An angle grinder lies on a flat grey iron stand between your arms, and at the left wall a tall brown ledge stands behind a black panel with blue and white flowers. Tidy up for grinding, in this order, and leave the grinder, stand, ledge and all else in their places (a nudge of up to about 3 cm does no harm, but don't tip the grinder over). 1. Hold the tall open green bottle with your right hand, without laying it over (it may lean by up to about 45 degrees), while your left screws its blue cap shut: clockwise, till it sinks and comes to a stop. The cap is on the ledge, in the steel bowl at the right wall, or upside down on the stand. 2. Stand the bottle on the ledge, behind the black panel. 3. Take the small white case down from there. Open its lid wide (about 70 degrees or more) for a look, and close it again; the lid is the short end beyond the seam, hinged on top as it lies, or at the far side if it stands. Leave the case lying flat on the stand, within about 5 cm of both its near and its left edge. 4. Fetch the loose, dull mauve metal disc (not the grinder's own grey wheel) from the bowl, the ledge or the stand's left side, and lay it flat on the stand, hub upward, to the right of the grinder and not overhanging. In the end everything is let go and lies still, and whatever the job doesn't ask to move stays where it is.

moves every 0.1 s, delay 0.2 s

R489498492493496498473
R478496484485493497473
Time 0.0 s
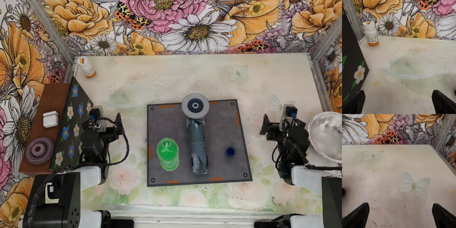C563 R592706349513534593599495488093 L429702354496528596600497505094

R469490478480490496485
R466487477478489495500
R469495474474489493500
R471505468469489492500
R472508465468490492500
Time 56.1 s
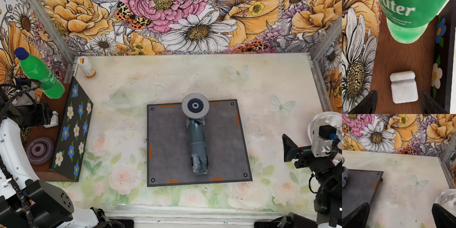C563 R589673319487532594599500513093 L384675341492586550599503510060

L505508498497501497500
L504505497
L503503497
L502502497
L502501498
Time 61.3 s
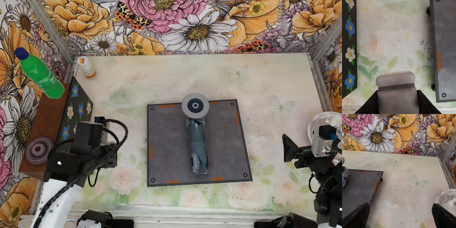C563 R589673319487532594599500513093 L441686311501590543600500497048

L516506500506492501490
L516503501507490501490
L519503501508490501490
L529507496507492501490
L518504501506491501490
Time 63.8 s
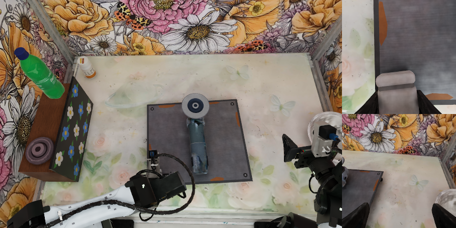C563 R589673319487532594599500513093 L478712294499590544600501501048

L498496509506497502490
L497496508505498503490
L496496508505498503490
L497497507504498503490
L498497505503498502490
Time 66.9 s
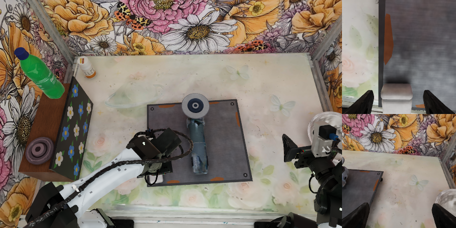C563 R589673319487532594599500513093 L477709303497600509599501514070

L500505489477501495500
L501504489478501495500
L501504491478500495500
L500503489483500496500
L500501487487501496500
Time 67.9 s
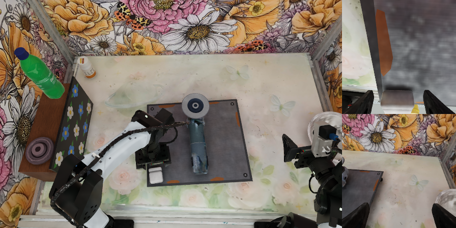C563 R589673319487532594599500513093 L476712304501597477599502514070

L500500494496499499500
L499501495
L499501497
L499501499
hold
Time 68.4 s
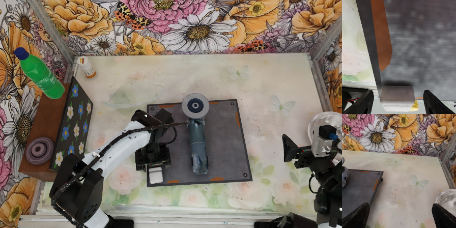C563 R589673319487532594599500513093 L477712302503596472599501514070

hold
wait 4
L499502498500500501489
L500503497500500501489
L500503497500500501493
L500502498
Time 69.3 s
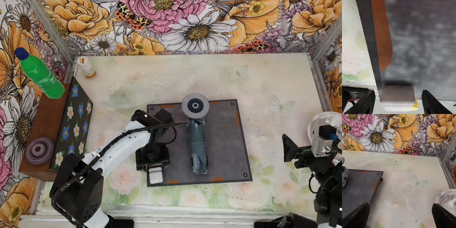C563 R589673319487532594599500513093 L477712301503596471599501514063

hold
hold
hold
hold
hold
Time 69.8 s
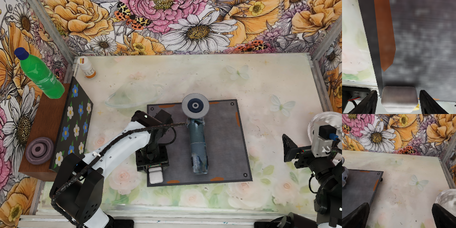C563 R589673319487532594599500513093 L476712301503595470599502514059

L501500502501500500460
L501500501501500500460
L500500501501500500460
L500500501501500500460
L501500501501500499460
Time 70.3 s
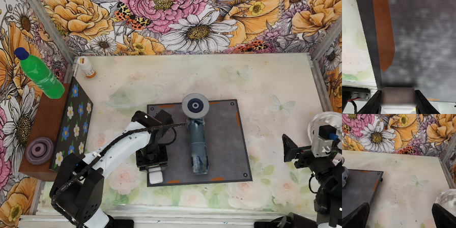C563 R589673319487532594599500513093 L476713301503596471599502515045

L500498501509501501490
L500495502517501503490
L500495503525500504490
L499494506528499505490
L499494511530498504490
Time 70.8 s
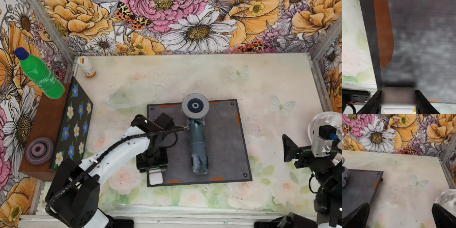C563 R589673319487532594599500513093 L476712300501598479599502513045

L499494515531497504490
L500494516531497504490
L500493516532496504490
L499493515532496504490
L499493515532496504490
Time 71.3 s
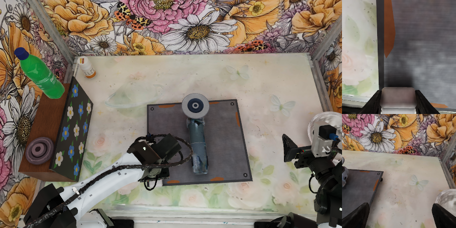C563 R589673319487532594599500513093 L476712299496599513599502511045

L498493514532496504490
L498492513532496504490
L498492512532496504490
L498492512532496504490
L498492511532496504490
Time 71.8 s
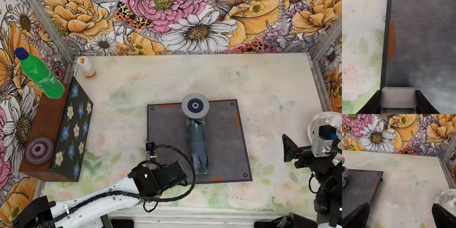C563 R589673319487532594599500513093 L476710301492587549599503511045

L498492510532496503490
L499492509532496503490
L499492508532496504490
L499492507531497504490
L499493506531497503490
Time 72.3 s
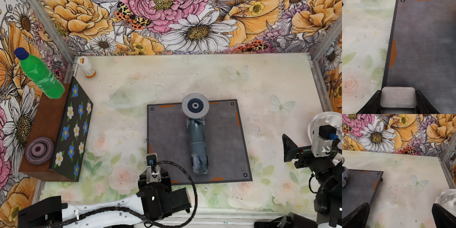C563 R589673319487532594599500513093 L476708302488562578599504512045

L499494505522498501490
L499495504514498499490
L498496503506498498490
L499496503504499500490
L498496504504499501490
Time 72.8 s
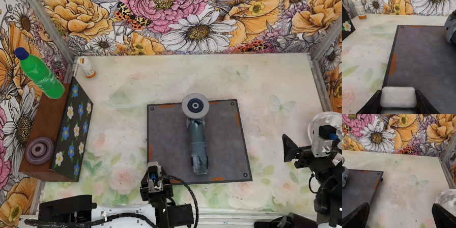C563 R589673319487532594599500513093 L476707303486538591599502514045

L498496504504499502490
L499496503503500502490
L499496502503500502490
L499497502
L499497502
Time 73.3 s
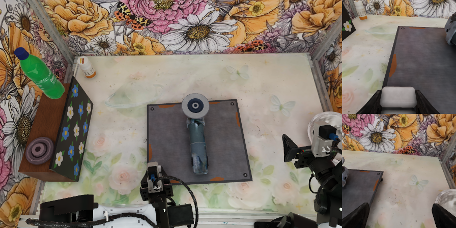C563 R589673319487532594599500513093 L476707303486537592599501515045

L499498501
hold
hold
hold
hold
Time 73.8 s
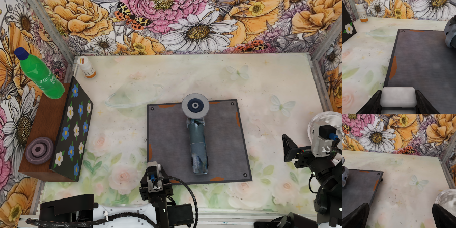C563 R589673319487532594599500513093 L476706303485535593599501515045

L500502500491500499490
L500503501483500497490
L501504500476500495490
L505504498472501493490
L509506496469503493490
L510507495468503493490
L510507493467504492490
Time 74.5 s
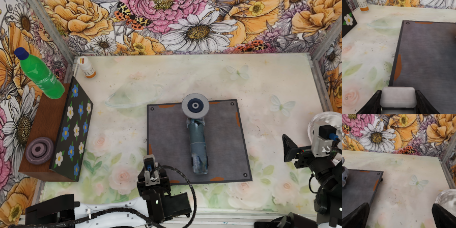C563 R589673319487532594599500513093 L474706305483550585598503518045

L511507492467504491490
L512506490467505490490
L513505490468505489490
L514503489468505489490
L515502489468505488490
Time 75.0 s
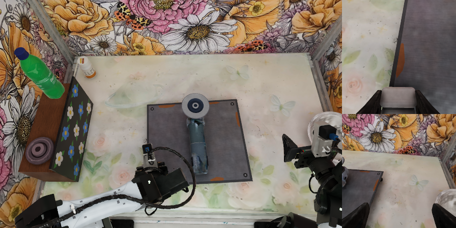C563 R589673319487532594599500513093 L473709306483577562598506519045

L516503488468505489490
L516504487468505489490
L516503486468504488490
L516502486468504487490
L516501486468503487490
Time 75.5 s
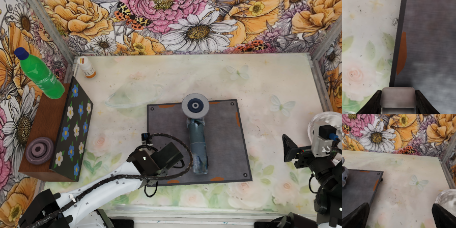C563 R589673319487532594599500513093 L472710306487594532598507518045

L516501485468503487490
L516501484468503487490
L516501484468502486490
L516501484468502486490
L516501484468501486490
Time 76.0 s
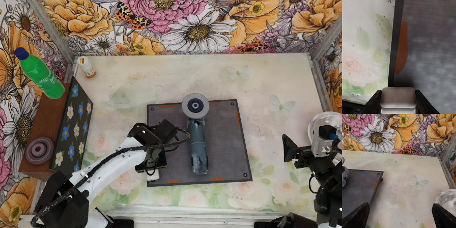C563 R589673319487532594599500513093 L473712305493600498598508516045

L516500485476501488490
L515500487484501490490
L514499487490500492490
L514499488492500493490
L513499490493499494490
